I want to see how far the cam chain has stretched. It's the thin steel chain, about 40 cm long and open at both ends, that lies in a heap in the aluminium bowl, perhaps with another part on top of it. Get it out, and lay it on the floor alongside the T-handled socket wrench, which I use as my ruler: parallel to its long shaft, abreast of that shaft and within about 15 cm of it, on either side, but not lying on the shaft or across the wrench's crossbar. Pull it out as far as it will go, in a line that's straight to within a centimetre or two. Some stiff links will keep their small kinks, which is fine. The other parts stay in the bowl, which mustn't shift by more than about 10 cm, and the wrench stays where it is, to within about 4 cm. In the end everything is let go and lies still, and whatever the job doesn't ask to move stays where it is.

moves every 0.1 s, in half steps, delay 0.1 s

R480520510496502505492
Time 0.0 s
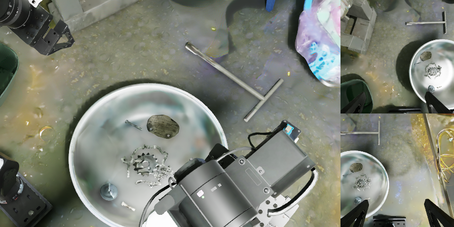C563 R528651298529590532576499435094 L439650375531588537574502433095

R460542517493506508492
R444558525491508512484
R442554523492514509488
R448546521495518506494
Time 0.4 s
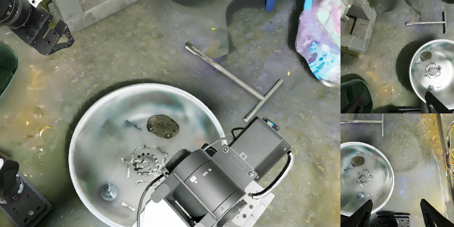C563 R521660302522594527577500437079 L439650375531588537574502433095

R468528514497518502500
R468532514497520502488
R463536518495520504488
R448550521493518508494
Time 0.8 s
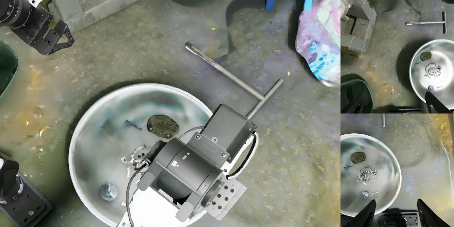C563 R512668306519596521574500433064 L439650375531588537574502433095

R464536515496516505500
R466538515496518505487
R463544520495518506487
R449556526492516509494
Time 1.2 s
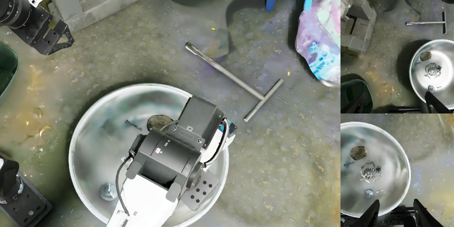C563 R505674308515597517571501430055 L439650375531588537574502433095

R464544519492516506500
R466546518492518506488
R463548520492518506488
R450560523490516510493
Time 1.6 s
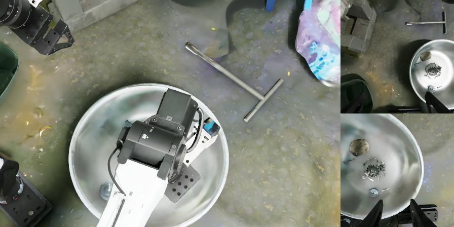C563 R497683312511599511568501427041 L439650375531588537574502433095

R463546518492514506500
R465548516493516508487
R460552520494516509488
R451568522490514513494
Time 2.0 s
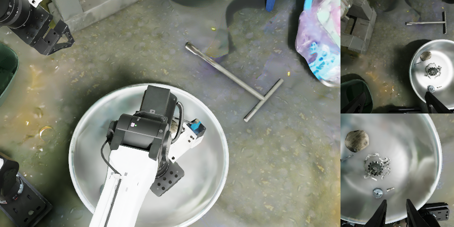C563 R491690315508599506565500424031 L439650375531588537574502433095

R459554516491512512500
R462556516493512510500
R465556514496512508500
R462562513493510508500
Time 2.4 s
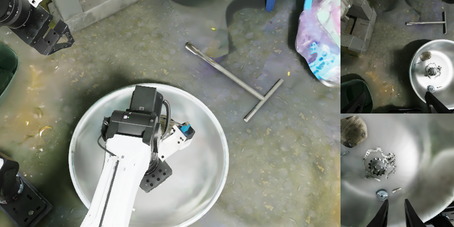C563 R485700318503600501562499421029 L439650375531588537574502433095

R467558512493510508500
R477538510496508505500
R482530506498506504500
R484528502496506505500
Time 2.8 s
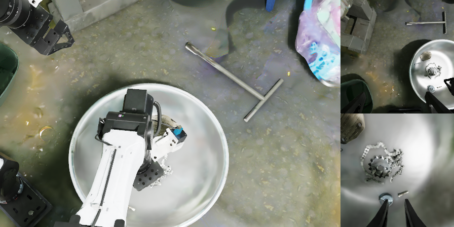C563 R481708321501600500559500419029 L439650375531588537574502433095

R484530499496504505500
R486530495494504505500
R486524495495502504500
R488522497495502504500
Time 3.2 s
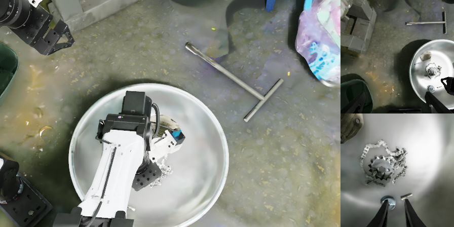C563 R480711321499600499558500418029 L439650375531588537574502433095

R486522495492502503500
R488524494492502503500
R488518491492502503500
R491512492494502502500
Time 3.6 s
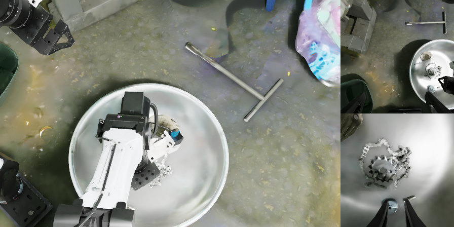C563 R478714322498600499557500418029 L439650375531588537574502433095

R493508490
R494508489
R493506488494500502500
R495506486494500502500
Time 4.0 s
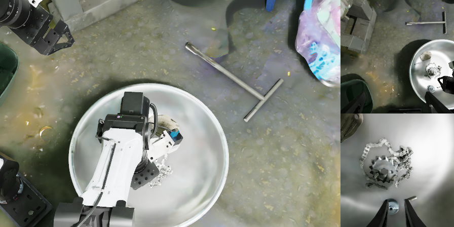C563 R478714323498600499557501418029 L439650375531588537574502433095

R495506486494500502500
R497504490
R498502491
R500500493
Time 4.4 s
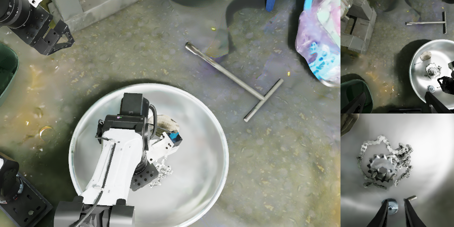C563 R478715322497600498557500418029 L439650375531588537574502433095

R499500496
hold
hold
hold
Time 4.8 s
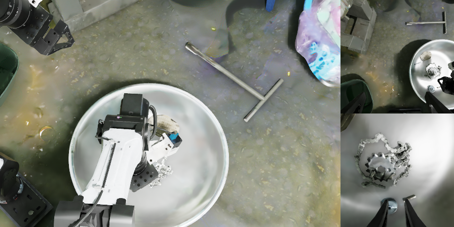C563 R478715321497600497557499418029 L439650375531588537574502433095

hold
R500506500500500500491
R500512500500500500491
R501512502500500500495
R500514507
R501514512
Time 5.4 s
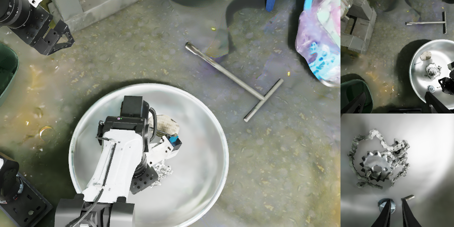C563 R478717320497600494557497418020 L439650375531588537574502433095

R501512512
R501514512
R500514513
R500512513
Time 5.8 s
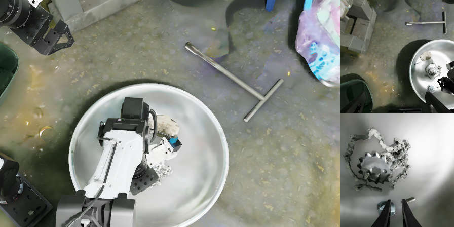C563 R478719320497600494557497418020 L439650375531588537574502433095

R500514513
R501514514506500498500
R501512512
R501514512
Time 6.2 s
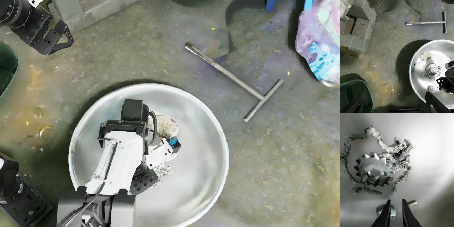C563 R477721320497600494557497418020 L439650375531588537574502433095

R502514513
R502516513
R502518513
R502518513
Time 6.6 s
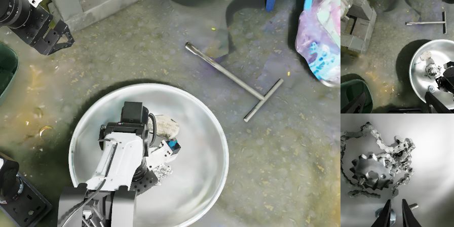C563 R477723320497600494557497418020 L439650375531588537574502433095

R504516512
R504516512
R502516513
R502516513
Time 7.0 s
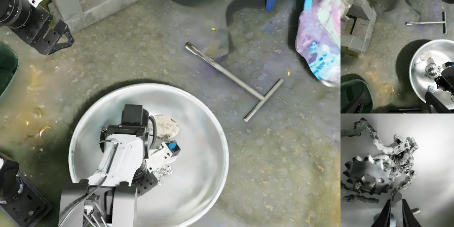C563 R477726320497600494557497418020 L439650375531588537574502433095

R505516514
R504516512
R504516512
R500500500500500500500
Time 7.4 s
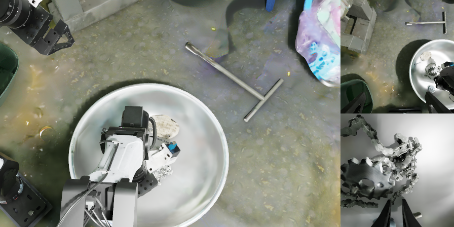C563 R477727320497600494557497418020 L439650375531588537574502433095

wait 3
R500500503502500499480
R500498503502500499480
R501498502500500500494
R503498500500500500494
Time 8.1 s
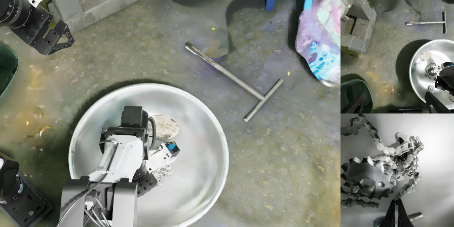C563 R477727320497600495557498418006 L439650375531588537574502433095

R503498500500500500494
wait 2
R518482497504496502494
R532464493506490505494
R546446488512486509494
R552432489516482511494
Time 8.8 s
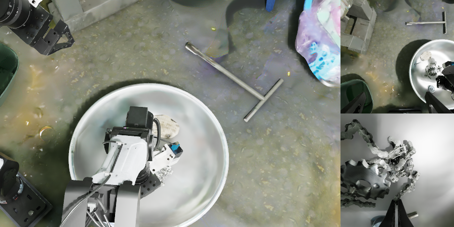C563 R481725318495600495558499418006 L439650375531588537574502433095

R547428490516476511494 L511522482494494502493
R542430489514474512494 L524544465489488506493
R526444498513476510494 L519540466491488504500
R521448502514478509494 L518538464492482503487
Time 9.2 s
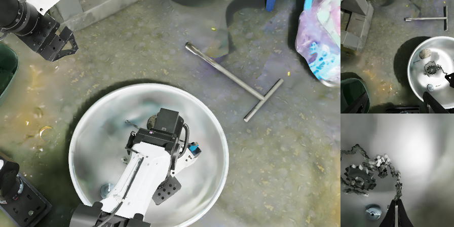C563 R489716316490600499563506422006 L443657371528591531574500433088

R518450501513480508494 L518536464494476502487
R521446502516482508494 L527550452491474504494
R519450506515486506494 L519540466491476502500
R519448506518482504494 L517540470492472503488
